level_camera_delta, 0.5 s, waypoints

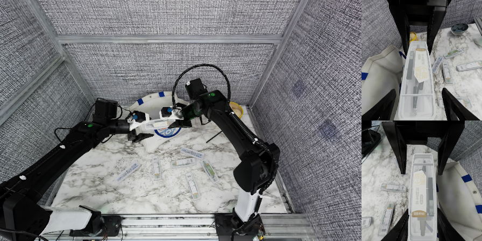R -50 511 413, -76 64 7, -21 -34 92, 40. L -139 518 393, 82 46 34, 21 32 -92, 75. Camera 795, 0 77 64, 100 0 0

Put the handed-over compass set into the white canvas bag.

R497498499499498502460 L502493499505499499499
